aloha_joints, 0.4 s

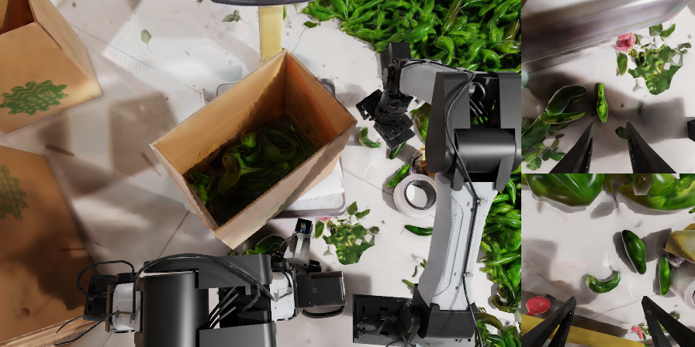R joints 3 143 92 -40 2 57, 427 -230 69, -1 -4 -100, -81 -59 3, 90. L joints -82 121 41 2 -18 -70, 95 -47 72, 34 -15 -93, -19 -98 9, 44. Camera 52 -1 905, 28 6 -96, 7 -100 -4
[-1.436, 2.112, 0.720, 0.027, -0.313, -1.227, 0.46, 0.055, 2.494, 1.600, -0.693, 0.034, 0.994, 0.96]

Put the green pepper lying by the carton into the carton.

[-1.431, 2.127, 0.721, 0.001, -0.316, -1.218, 0.46, 0.055, 2.494, 1.600, -0.691, 0.034, 0.994, 0.95]
